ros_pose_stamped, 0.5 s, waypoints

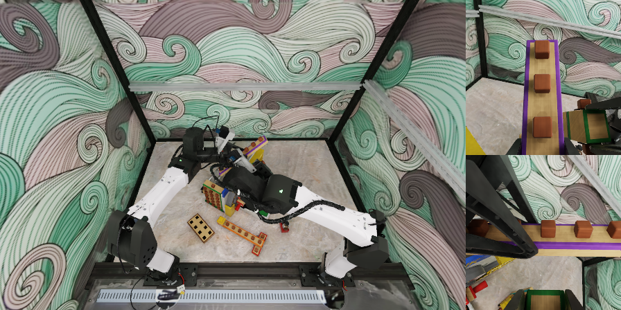R 277 -14 361, 93 -5 -37, 21 -74 64, 32. L 329 23 357, 12 -99 -10, -98 -13 17, 31. Camera -116 52 876, 65 1 -76, 0 -100 -1
right_pose: {position: {x: 0.2770, y: -0.0138, z: 0.3612}, orientation: {x: 0.776, y: 0.285, z: 0.516, w: 0.223}}
right_gripper: {position: 0.0323}
left_pose: {position: {x: 0.3291, y: 0.0228, z: 0.3571}, orientation: {x: 0.595, y: -0.443, z: 0.460, w: 0.488}}
left_gripper: {position: 0.0312}

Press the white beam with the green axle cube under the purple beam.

right_pose: {position: {x: 0.2862, y: -0.0745, z: 0.3450}, orientation: {x: 0.818, y: 0.217, z: 0.503, w: 0.175}}
right_gripper: {position: 0.0000}
left_pose: {position: {x: 0.3292, y: 0.0228, z: 0.3573}, orientation: {x: 0.595, y: -0.443, z: 0.460, w: 0.488}}
left_gripper: {position: 0.0000}
